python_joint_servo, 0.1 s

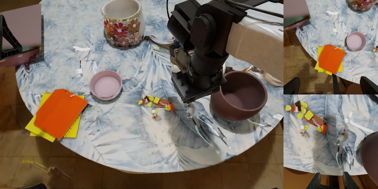R joints 29 97 82 -75 2 4, 269 -107 139, 1 -3 -100, 42 -91 3, 35. L joints 13 78 98 -84 7 12, 276 294 304, 44 -2 -90, -2 -100 1, 92. Camera 54 6 556, 46 3 -89, 3 -100 -1
right.servo_j([0.508, 1.696, 1.439, -1.317, 0.029, 0.076])
right.gripper.move(0.035)
left.servo_j([0.228, 1.361, 1.710, -1.475, 0.119, 0.215])
left.gripper.move(0.092)

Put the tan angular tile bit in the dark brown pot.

right.servo_j([0.592, 1.756, 1.403, -1.225, 0.006, 0.086])
